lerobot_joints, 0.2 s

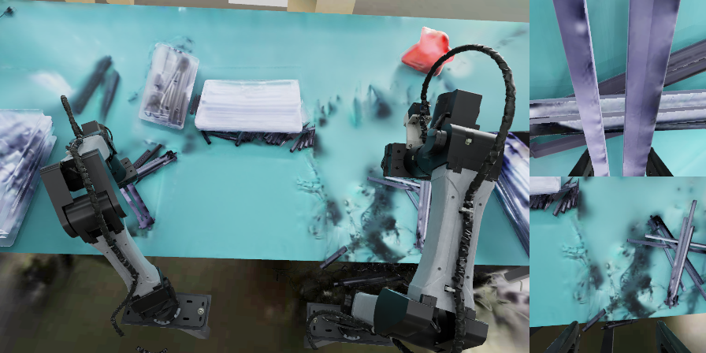R joints -13 77 98 -82 -5 -11, 282 -281 314, 48 -1 -88, -2 -100 0, 62. L joints 31 112 75 -46 0 -10, 328 427 37, 11 7 -99, 66 -75 2, 42. Camera -111 -3 869, 52 2 -85, 7 -100 3
{"right_j1.pos": -13.1, "right_j2.pos": 77.3, "right_j3.pos": 97.5, "right_j4.pos": -82.0, "right_j5.pos": -5.5, "right_j6.pos": -10.5, "right_grip.pos": 67, "left_j1.pos": 31.4, "left_j2.pos": 111.7, "left_j3.pos": 75.0, "left_j4.pos": -45.8, "left_j5.pos": -0.2, "left_j6.pos": -10.3, "left_grip.pos": 45}

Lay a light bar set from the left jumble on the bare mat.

{"right_j1.pos": -17.3, "right_j2.pos": 79.1, "right_j3.pos": 93.8, "right_j4.pos": -78.8, "right_j5.pos": -6.7, "right_j6.pos": -13.5, "right_grip.pos": 65, "left_j1.pos": 30.3, "left_j2.pos": 104.5, "left_j3.pos": 75.5, "left_j4.pos": -49.4, "left_j5.pos": -0.3, "left_j6.pos": -10.3, "left_grip.pos": 0}
